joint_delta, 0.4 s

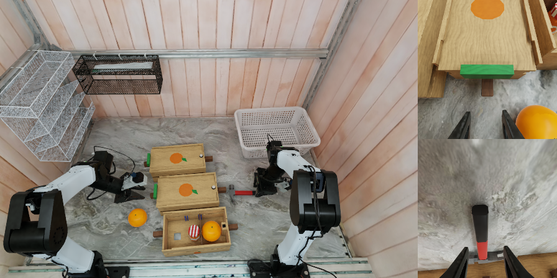R joints -2 101 64 -56 -17 87, 292 -269 42, -4 30 -95, -100 0 4, 41. L joints 1 91 54 -49 45 86, 271 189 80, 4 -71 -71, -100 -7 1, 33. Camera -119 -62 882, 63 -1 -77, -2 -100 0

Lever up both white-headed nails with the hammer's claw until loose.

R497481499506494501501 L500500500500500500501
